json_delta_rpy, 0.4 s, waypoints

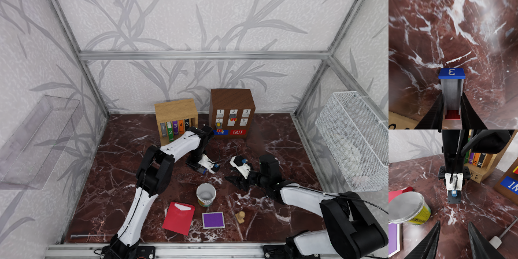R 294 -99 95, 44 77 -46, 87 -49 0, 51. L 376 47 14, -1 2 -100, -87 49 1, 28. Camera -119 59 889, 64 0 -77, -1 -100 0

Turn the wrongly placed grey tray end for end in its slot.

{"right": {"position": {"x": 0.2, "y": 0.1, "z": 0.1}, "rotation": {"roll": 0.0, "pitch": 0.1, "yaw": 0.0}, "grip": 0.56}, "left": {"position": {"x": 2.6, "y": -1.0, "z": 0.5}, "rotation": {"roll": -0.5, "pitch": -0.9, "yaw": -0.1}, "grip": 0.55}}
